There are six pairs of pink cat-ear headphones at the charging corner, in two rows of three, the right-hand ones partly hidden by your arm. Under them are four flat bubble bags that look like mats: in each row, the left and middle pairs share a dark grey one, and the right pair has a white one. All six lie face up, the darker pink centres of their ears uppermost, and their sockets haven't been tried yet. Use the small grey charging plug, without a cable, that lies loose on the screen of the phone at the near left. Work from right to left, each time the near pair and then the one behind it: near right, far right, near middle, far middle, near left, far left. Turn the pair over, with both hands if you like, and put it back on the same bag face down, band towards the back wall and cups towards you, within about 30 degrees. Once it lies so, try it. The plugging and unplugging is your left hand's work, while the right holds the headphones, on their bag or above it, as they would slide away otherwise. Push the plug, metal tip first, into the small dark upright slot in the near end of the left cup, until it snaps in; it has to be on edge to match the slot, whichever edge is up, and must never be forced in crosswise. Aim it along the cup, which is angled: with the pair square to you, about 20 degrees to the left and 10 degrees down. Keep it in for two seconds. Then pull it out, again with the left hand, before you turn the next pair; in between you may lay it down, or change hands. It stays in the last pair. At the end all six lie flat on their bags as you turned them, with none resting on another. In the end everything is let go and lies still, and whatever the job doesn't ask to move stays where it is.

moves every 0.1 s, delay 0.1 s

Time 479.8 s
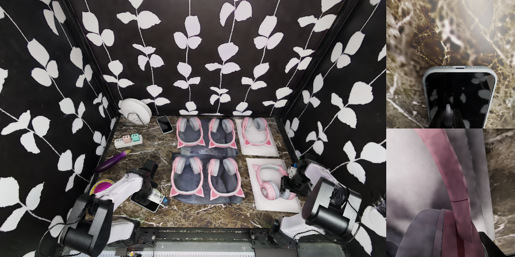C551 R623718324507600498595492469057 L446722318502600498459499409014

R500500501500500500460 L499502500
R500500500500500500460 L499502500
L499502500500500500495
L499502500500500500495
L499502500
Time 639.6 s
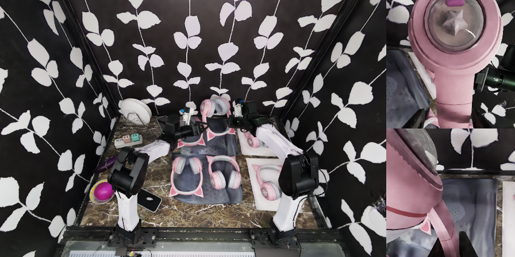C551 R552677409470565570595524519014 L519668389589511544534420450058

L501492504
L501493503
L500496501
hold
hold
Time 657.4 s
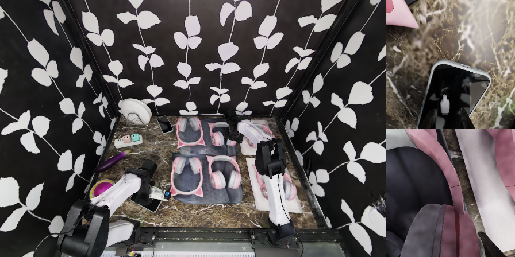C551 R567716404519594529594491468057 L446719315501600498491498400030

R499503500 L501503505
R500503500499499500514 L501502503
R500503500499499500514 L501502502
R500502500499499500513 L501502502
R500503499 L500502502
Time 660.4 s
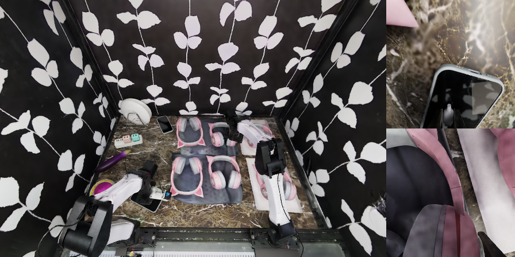C551 R566717404518594529594491468057 L446722317501600499489500401015

L500502498499500500495
L500502498499500500495
L500502498
L500502498
L500502498
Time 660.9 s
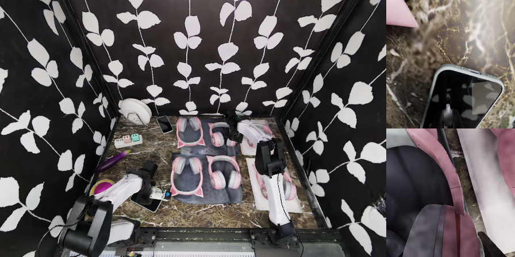C551 R566717404518594529594491468057 L446722317501600499489500401011

L500502498
L500502498499500500488
L500502498499500500488
L500502498499500500490
L500502498500500500490
L500502498500500500490
R500489500 L501488498
R500478500 L501474498
R500463498500500500490 L511462506504503496490
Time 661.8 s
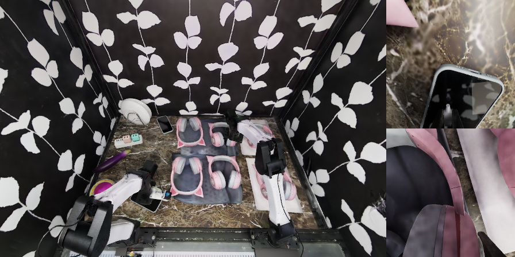C551 R566717404518594529594491468057 L446721316501600499489499401010

R499448497500500502490 L521455515508505492490
R497453491500499507490 L532463520511509489490
R496465482499499511490 L538473519511510487490
R497476479498499511490 L532482514508509489490
R497474480500499513490 L534482521511509487490
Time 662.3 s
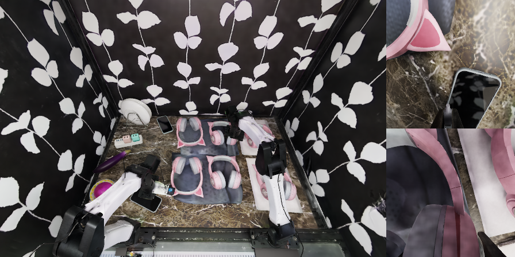C551 R565711400515596523595493470057 L454711322509599508481510402010

R496468487504499515490 L539478528515509485490
R497466493506500513490 L536479527514508486490
R496465502509500510490 L539477529515509485490
R495466509510499507490 L542476532516510484490
R497469510509499506490 L538478528514510486490
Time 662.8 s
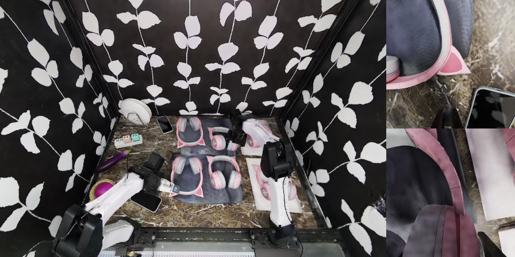C551 R565712392506599516595500470057 L463709328523596518474524406010

R498469509509500505490 L541477530515510485490
R499469509509500504490 L544475532517511484490
R499469509509500504490 L539475528515510485490
R500471508508500503490 L542473530517510484490
R500478506506500503490 L544472532518511483490
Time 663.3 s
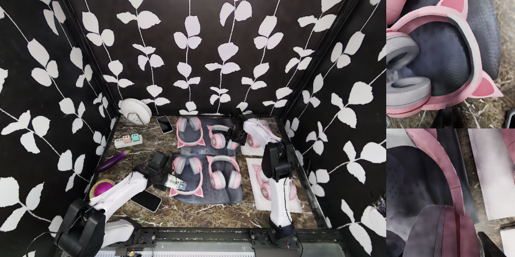C551 R564707393502598521595504470057 L475707336539588527467541415010

R500488504504500501490 L540474528516510485490
R499497503 L542473530516511484490
R499502502 L545470531517512483490
R499502501 L541471528516511485490
R499502501 L544467529518511483490
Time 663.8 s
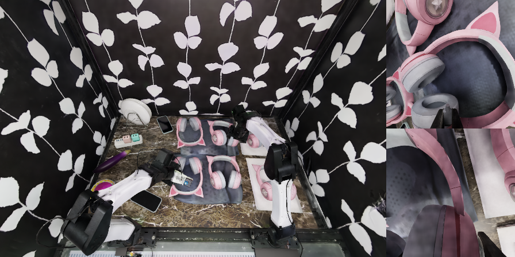C551 R564704394501597524595507470057 L487705344553578533464555425010

R499502501 L547464531519512482490
R499502501 L542466528517511484490
R499502501 L544465529518511483490
R499502501 L546462530520512482490
R499502501 L542464527518511483490
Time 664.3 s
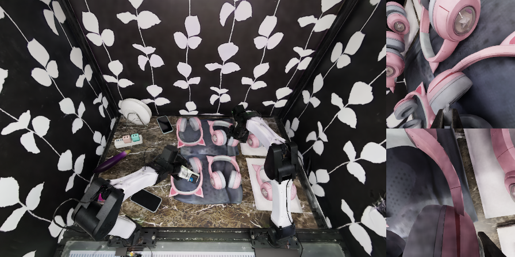C551 R564704394501597524595507470057 L497703351565567536465568436010

R500502501 L544463528519512482490
R500502500 L545460528520513481490
R500502500 L541462525518511483490
R500503500 L539462523518511484490
R500503500 L536462520517510485490
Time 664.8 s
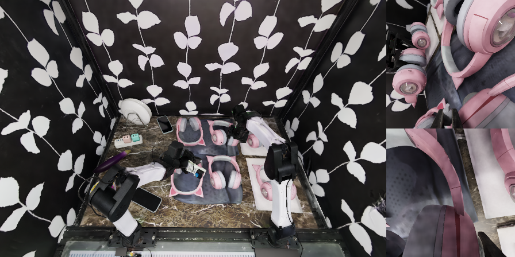C551 R564704395501597525595507470057 L509700360577552536469581450010

R500503500 L535463520516510485490
R500503500 L530467516514509487490
R500503500 L527469513513508488490
R500502500 L524471510511507490490
R500503500 L522472509510506490490
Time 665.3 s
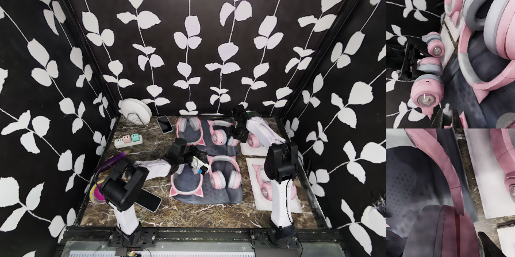C551 R564704395501597525595507470057 L518697366585540535474589462010

R500502500 L520474508510506491490
R500502499 L518475508509505492490
L518476508509505492490
L518476508509505492490
L516477506508504493490
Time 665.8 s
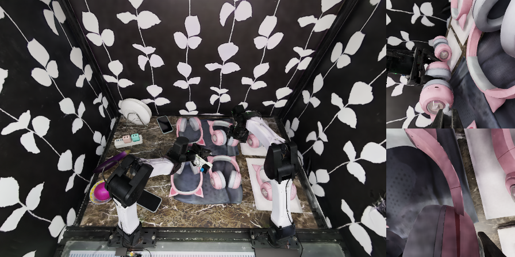C551 R564704395501597525595507470057 L522695369588533533477592467010

L513479504506504494490
L511479503506503495490
L510480503505503495490
L509481503505502495490
L509482503505502495490
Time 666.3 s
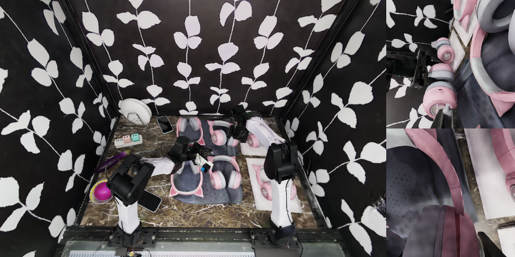C551 R564704395501597525595507470057 L523693369589531532479593470010

L508484503504502496490
L505490502502501497490
L502496501
hold
L500503499
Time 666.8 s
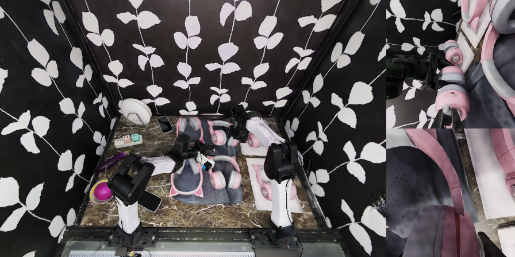C551 R564704395501597525595507470057 L526689370591526532482595475010

L500502499
L500502500
hold
L499502500
hold
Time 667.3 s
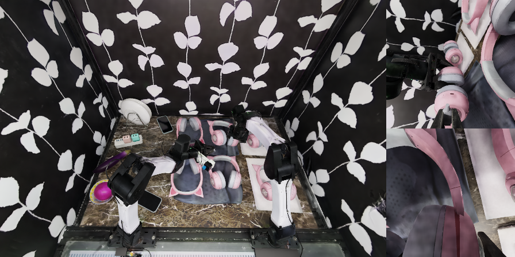C551 R564704395501597524595507470057 L526689370591526532482595474010

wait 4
L512505503500503500490
L524508506499505499490
L524507506500505498490
L524504505500505497490
L521499504501505496490
L522496506502505496490
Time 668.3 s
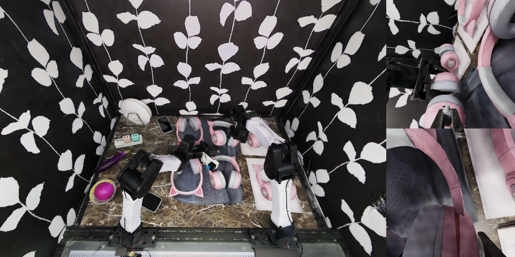C551 R564704395501597524595506470057 L533694372592527528481594472010

L520496504501505496490
L514497502501504497490
L509496504501503498490
L506496507501502498490
L505497508
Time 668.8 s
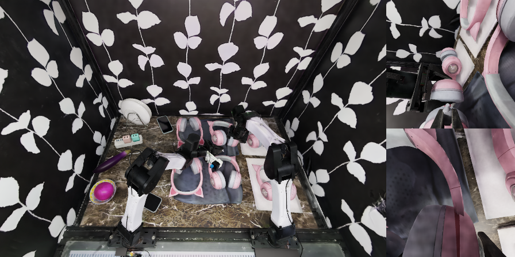C551 R564704395501597524595506470057 L538695374594524524483595473010

L504499509
L503500510
L503499509500502499490
L502498506
L500499504
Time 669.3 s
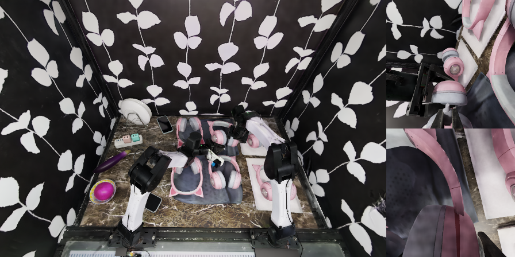C551 R564704395501597524595506470057 L541695376595522523484595475010

L498500503
L498501504
L498500504
L498501504
L498501503
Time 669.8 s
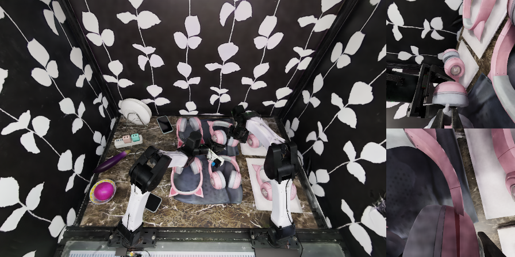C551 R564704395501597524595506470057 L541695377595522522484595475010

L499501501
hold
hold
hold
hold
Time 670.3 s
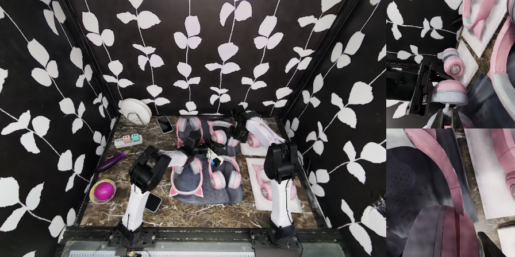C551 R564704395501597524595506470057 L541695377595522522483595474010

hold
L500500502501499500490
L499501504501498501490
L498501505501496501490
L498502507501495501490
L497502508501494502490
L496503509501494502490
L496503509501493502490
L496502510501493502490
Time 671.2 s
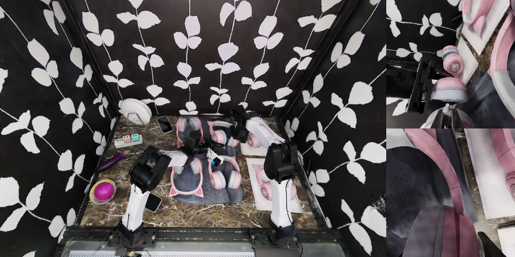C551 R564704395501597524595506470057 L540695378594523525483595474010

L497502508501494502490
L497502506501496501490
L498501505501496501490
L498500504501497501490
L498500504501497501490
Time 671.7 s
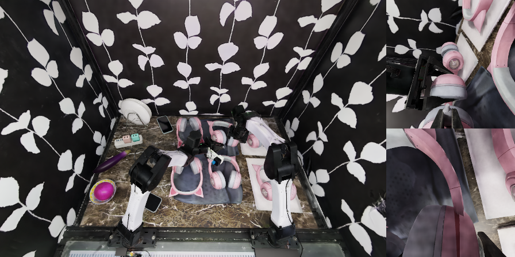C551 R564704395501597524595506470057 L540696379593524527483595473010

L498500504501497501490
L499500503
L499500502
hold
hold
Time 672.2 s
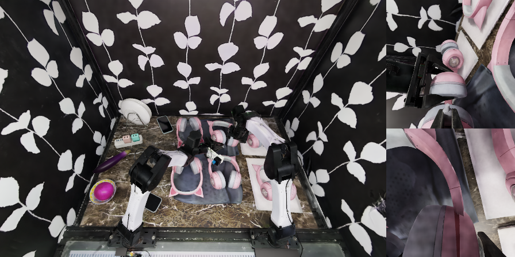C551 R564704395501597524595507470057 L539696380592525529483595473010

hold
hold
R500501495497498500490 L492500508
R499502490495497500490 L485501515500499500490
R499502490495497500490 L485501515
R498502486494496500490 L482501518
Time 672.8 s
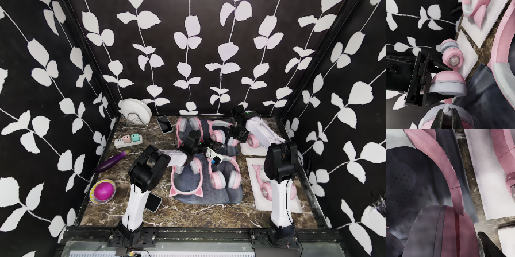C551 R564704395501597525595507470057 L538696381593525529483595474010

R498503483492496500490 L482502519
R497503480491495500490 L481503520
R497504479491495500490 L483503520500496500490
R498503481491495500490 L484502517500498500490
R499504481491495500490 L483502518
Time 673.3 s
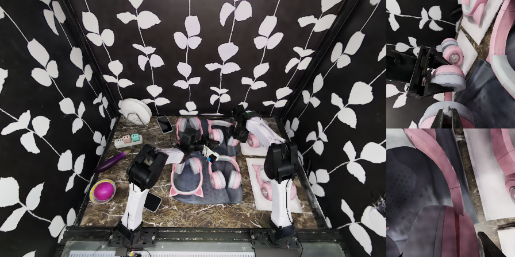C551 R564704395501597525595507470057 L534696383594524525483595473010

R499504481491495499490 L481502518500499500490
R500504481491495499490 L481502518
R501504481491495499490 L481502518500499500490
R501504481491495499490 L483502518
R500504481491495499490 L486502517
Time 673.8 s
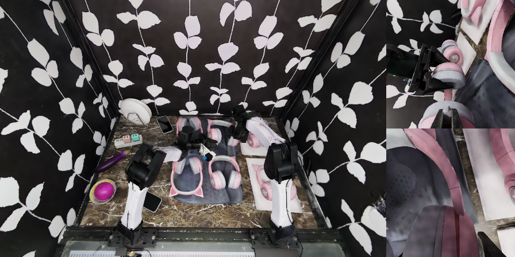C551 R565704395501597525595507470057 L531695384595523521483595474010

R500504481491495499490 L488502516501496500490
R500504481491495499490 L490503516501496500490
R500504481491495499490 L490502516501495500490
R499504482492495499490 L491502515501495501490
R498504481492494499490 L492502513501495501490
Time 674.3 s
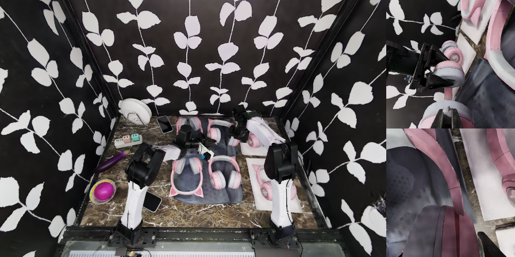C551 R566704395502597525595506469057 L530695385596523519483595474010

R497504481492494500490 L493502512501495501490
R497504481492494500490 L493502512501495501490
R497504481492494500490 L493502512501494501490
R496504481492494500490 L493502512500494501490
R496504481492494500490 L493502512500494501490
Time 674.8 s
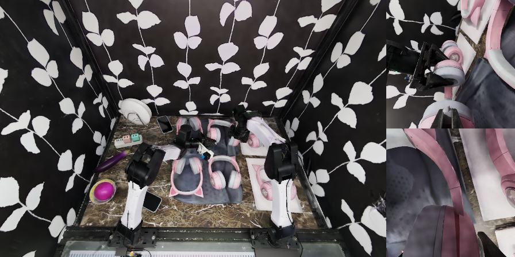C551 R566704395502597525595506469057 L530695385596523519483595474010

R496504481492494500490 L493502512500494501490
R496504481492494500490 L493502512500494501490
R496504481492494500490 L493502512501494501490
R497504481492494500490 L493502512501494501490
R496504481492494500490 L493502512500494501490
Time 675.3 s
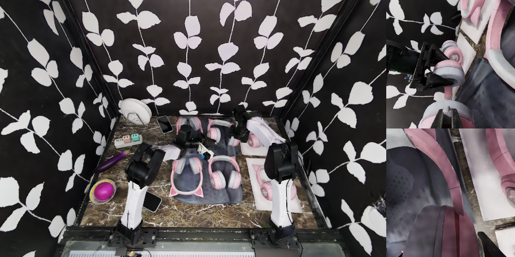C551 R566704395502597525595506469057 L530695385596523519483595474010

R496504481492494500490 L493502512500494501490
R496504481492494500490 L493502512501494501490
R496504481492494500490 L493502512500494501490
R496503481492494500490 L493502512500494501490
R496504481492494500490 L493502512500494501490
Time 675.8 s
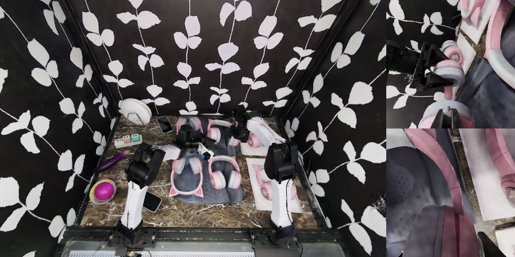C551 R566704395502597525595506469057 L530695385596523519483595474010

R496504481492494500490 L493502512500494501490
R496504481492494500490 L493502512500494501490
R496504481492494500490 L493502512501494501490
R496504481492494500490 L493502512500494501490
R496504481492494500490 L493502512500494501490
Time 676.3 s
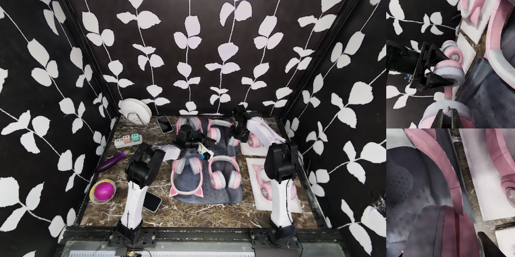C551 R566704395502597525595506469057 L530695385596523519483595474010

R496503481492494500490 L493502512501494501490
R496504481492494500490 L493502512501494501490
R496502491496497500490 L504502505501493501490
R496499500500499501490 L516502498501491502490
R496499500 L525503492501490502490
R495500498 L531502487501489502490
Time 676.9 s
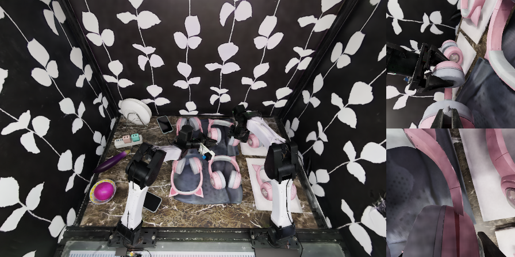C551 R566704396502597526595506469057 L534696384595524522482595474010

R496500498 L525500480500494500490
R496500498 L519497474499500499490
R495499500 L516494468498506497490
R495499502 L518491460497510497490
R496498503 L514491464497509498490
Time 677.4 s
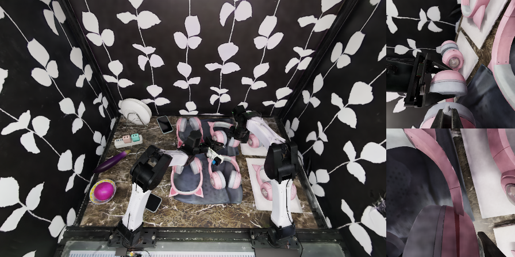C551 R566705394502597523595504471057 L540697381593524528483595476010

R498498505 L513491468497508498490
R500498508503502501490 L502491467494505500490
R501498508503502501490 L493492463491502502490
R502496515505502497490 L481492457487498505490
R505494524507503492490 L475494452483497507490
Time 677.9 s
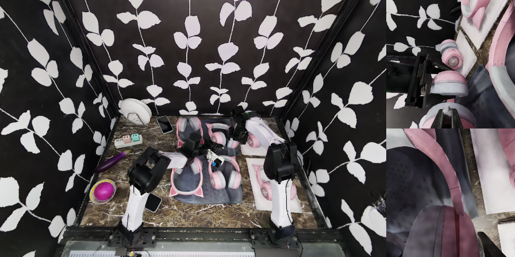C551 R563705392500598520596506473057 L538696377591526532482595473010

R510494533508505487490 L471497451480494508490
R511501532506505484490 L468498457480491508490
R512511517500504486490 L477499467484493506490
R511526504496503487490 L476502467484492507490
R510534498495503488490 L472504466482491508490
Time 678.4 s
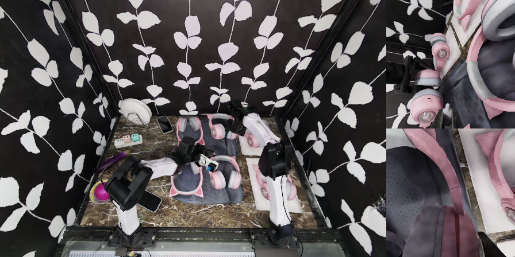C551 R564701405510594533596500470057 L524693366583542538478586453010

R509530499496503490490 L476505467484493506490
R508533498497503492490 L474501466484492506490
R507535498497502494490 L470502465483491507490
R507531498497502495490 L475505467485493506490
R505521499498502495490 L472504466484492506490
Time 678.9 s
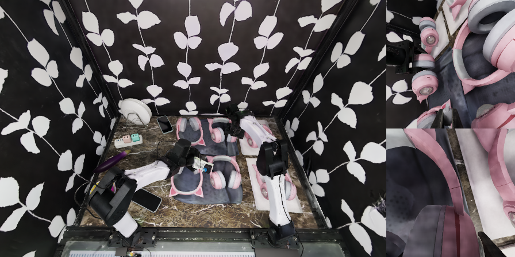C551 R565707404515594531595495470057 L513693359573554542478576439010

R505515501499502496490 L469506465482491507490
R505514499498502496490 L474508467484493506490
R505515497497502496490 L471507466483491507490
R506515496497502495490 L467509464482489508490
R505514496497502496490 L472509467484492506490
